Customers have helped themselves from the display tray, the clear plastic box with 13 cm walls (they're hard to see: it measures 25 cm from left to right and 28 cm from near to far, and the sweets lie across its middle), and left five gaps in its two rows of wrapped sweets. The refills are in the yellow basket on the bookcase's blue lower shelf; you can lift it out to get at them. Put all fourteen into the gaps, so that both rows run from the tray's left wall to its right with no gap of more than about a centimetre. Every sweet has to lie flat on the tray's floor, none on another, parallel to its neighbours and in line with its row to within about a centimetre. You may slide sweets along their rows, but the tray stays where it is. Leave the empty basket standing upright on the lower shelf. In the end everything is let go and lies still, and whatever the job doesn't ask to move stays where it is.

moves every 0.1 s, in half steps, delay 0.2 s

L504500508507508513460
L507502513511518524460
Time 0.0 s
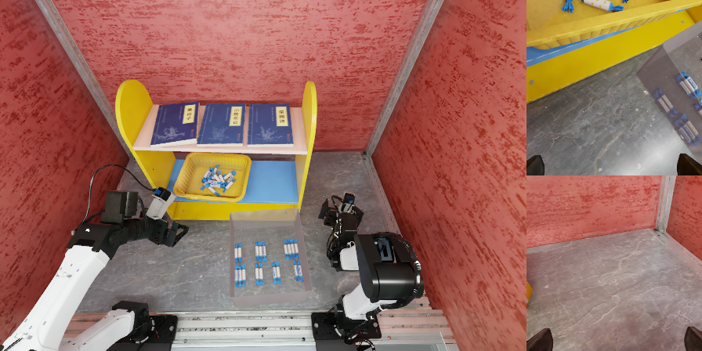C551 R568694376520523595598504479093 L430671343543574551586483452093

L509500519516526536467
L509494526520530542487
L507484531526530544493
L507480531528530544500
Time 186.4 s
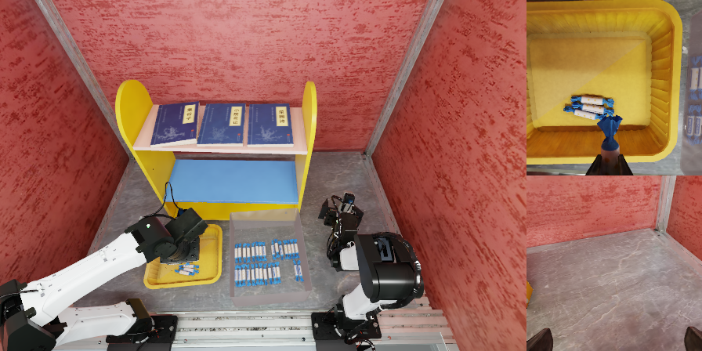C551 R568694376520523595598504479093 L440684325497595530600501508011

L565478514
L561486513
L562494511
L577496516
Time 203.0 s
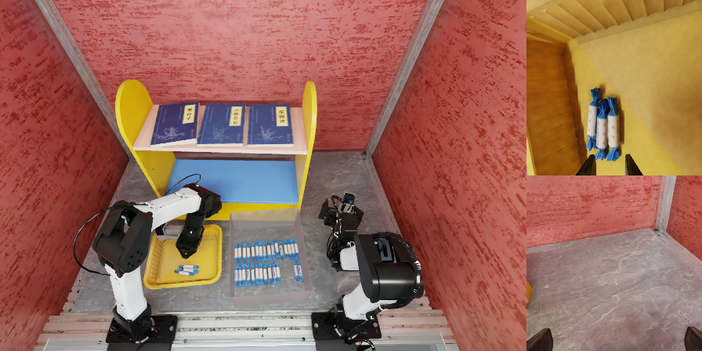C551 R568694376520523595598504479093 L430707330467587463504540591021

L509536499506500494500
L511534499506500494500
L509534497504498493500
L509528499504498493500
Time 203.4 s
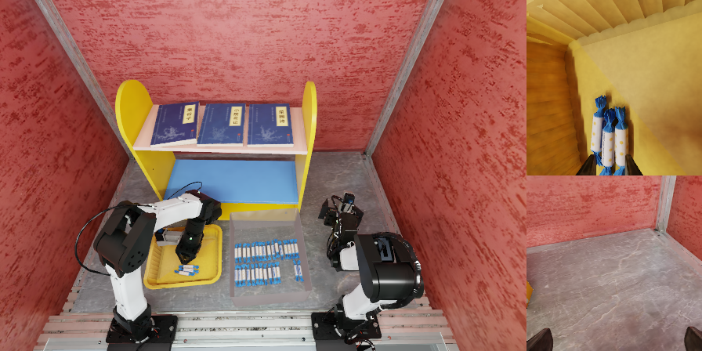C551 R568694376520523595598504479093 L429711327465586462504542591021

L510526501504498493500
L511526499504498493500
L509528497504498493500
L509530497504498495500
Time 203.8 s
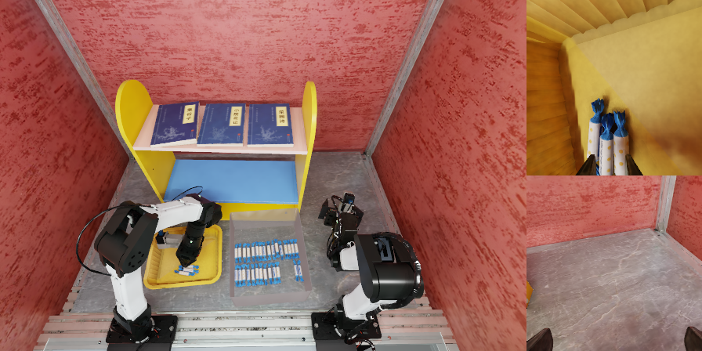C551 R568694376520523595598504479093 L429714326466586463505541591021

L509526499504496495500
L510520501504496493500
L510514503504498493500
L510512501502498492500
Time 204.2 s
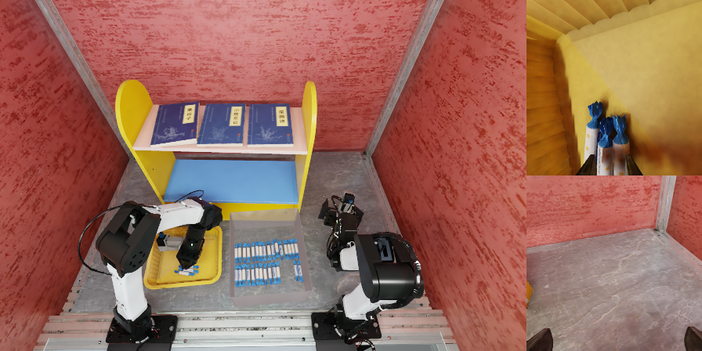C551 R568694376520523595598504479093 L429716326465586463504541591021

L510510501502498494500
L508510500502498494500
L508508500
L506506502
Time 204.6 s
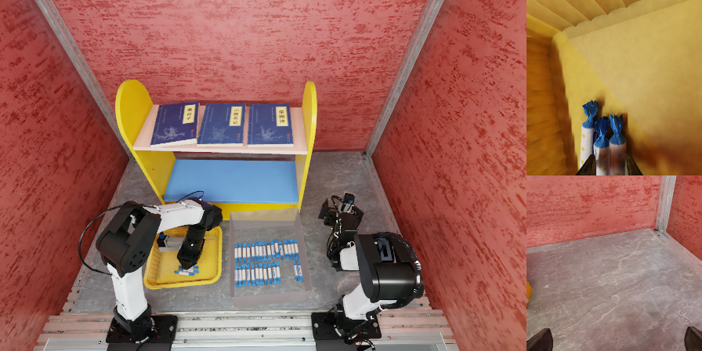C551 R568694376520523595598504479093 L429717326466587463504540591021

L504502501
L504502501
L503502503
L503502503
L501502503
hold
L501502503
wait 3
L501502503501500498487
L501502503501500498487
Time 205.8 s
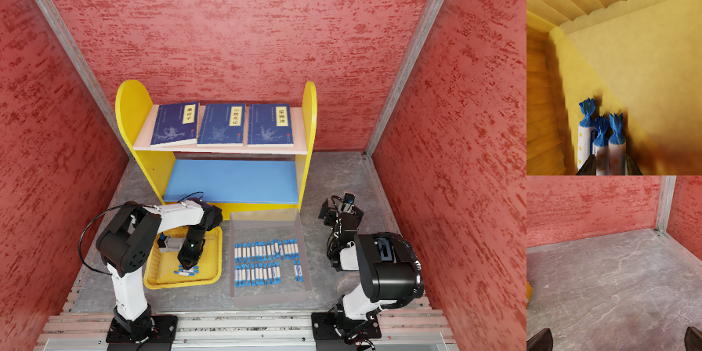C551 R568694376520523595598504479093 L430718325467587463504540591021

L501504503503500499491
hold
hold
hold
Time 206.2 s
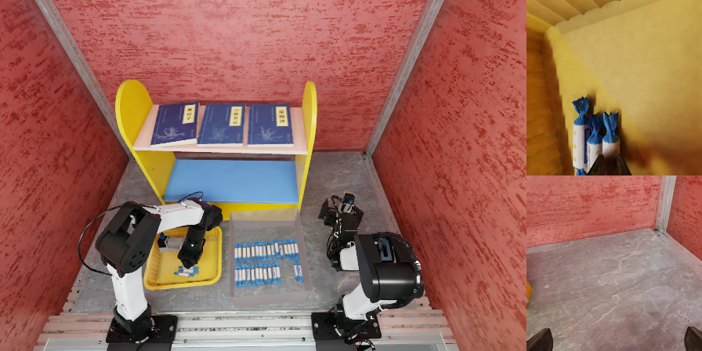C551 R568694376520523595598504479093 L430718326468587464505540592010

L500500500
L501498503
L501480503510500495500
L503462505518500489500
L505444504521514488500
L507430504520530489500
L508426500517542493500
